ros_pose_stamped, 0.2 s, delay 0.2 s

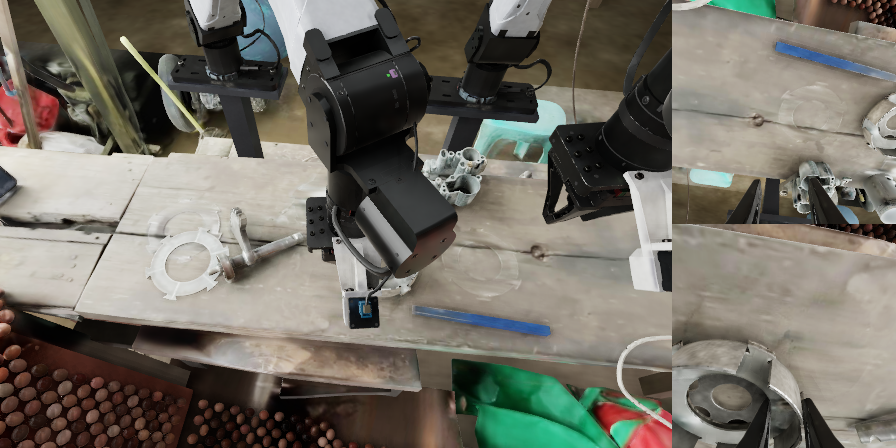R 356 42 21, -2 -1 -100, 19 -98 1, 26. L 336 259 138, -4 1 -100, 21 -98 -1, 35. Camera 574 52 430, -54 -7 -84, -13 99 0
right_pose: {position: {x: 0.3562, y: 0.0418, z: 0.0206}, orientation: {x: 0.995, y: 0.095, z: -0.008, w: 0.004}}
right_gripper: {position: 0.0255}
left_pose: {position: {x: 0.3364, y: 0.2589, z: 0.1376}, orientation: {x: -0.994, y: -0.106, z: 0.022, w: 0.005}}
left_gripper: {position: 0.0352}

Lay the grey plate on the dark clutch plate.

right_pose: {position: {x: 0.3402, y: 0.0273, z: 0.0211}, orientation: {x: 0.995, y: 0.095, z: -0.022, w: 0.010}}
right_gripper: {position: 0.0153}
left_pose: {position: {x: 0.3363, y: 0.2589, z: 0.1378}, orientation: {x: -0.994, y: -0.106, z: 0.021, w: 0.005}}
